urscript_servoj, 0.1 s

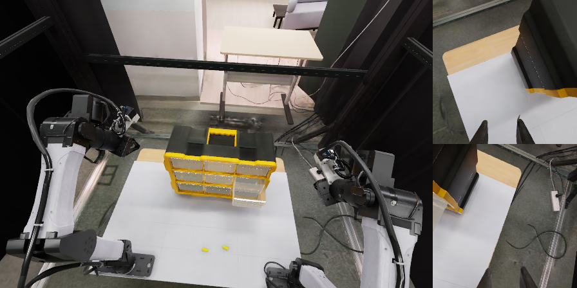R joints -11 62 90 -83 -9 -31, 224 -324 324, 59 5 -81, 34 -92 19, 23. L joints 7 82 106 -84 20 24, 304 291 338, 52 -27 -81, -39 -92 5, 23. Camera -86 -14 859, 63 4 -77, 9 -100 2
servoj([-0.1858, 1.0829, 1.5647, -1.4429, -0.1558, -0.5365]) # right
rq_move(192) # right
servoj([0.1212, 1.4303, 1.8581, -1.4679, 0.3416, 0.4117]) # left
rq_move(191) # left

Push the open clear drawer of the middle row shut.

servoj([-0.1197, 0.9917, 1.5399, -1.4617, -0.2051, -0.7033]) # right
rq_move(255) # right
servoj([0.0765, 1.4776, 1.9175, -1.4516, 0.5094, 0.5663]) # left
rq_move(255) # left
